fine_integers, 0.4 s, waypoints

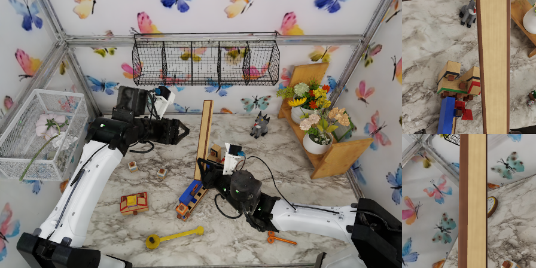R 297 56 247, 79 61 -8, 40 -61 -69, 16. L 343 125 344, 51 -62 -60, -50 -78 37, 53. Camera -120 62 867, 65 0 -76, -1 -100 0
29719,5622,24698,-18238,923,-12790,1563,34291,12505,34379,23476,-4692,9331,5337

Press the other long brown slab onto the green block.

29709,5610,24728,-18063,928,-12866,0,32531,9291,33563,24109,-4227,7559,5386
